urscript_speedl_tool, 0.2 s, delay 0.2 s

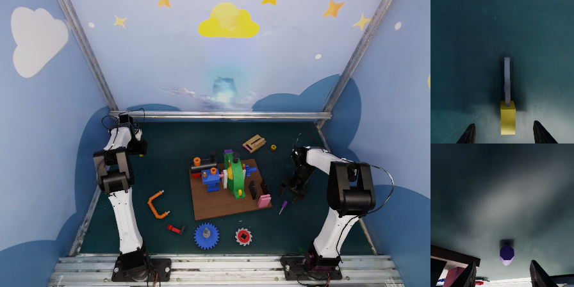R 325 845 396, -24 92 -29, 81 3 -59, 54. L -371 852 641, -2 96 26, 100 1 5, 57. Camera 879, 1 77 64, 100 -2 0

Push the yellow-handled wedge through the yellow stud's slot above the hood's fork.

speedl(in_tool([0.001, 0.000, -0.001, 0.00, 0.00, 0.00]), a=5) # right
rq_move(109) # right
speedl(in_tool([0.000, 0.000, 0.000, 0.00, 0.00, 0.00]), a=5) # left
rq_move(103) # left
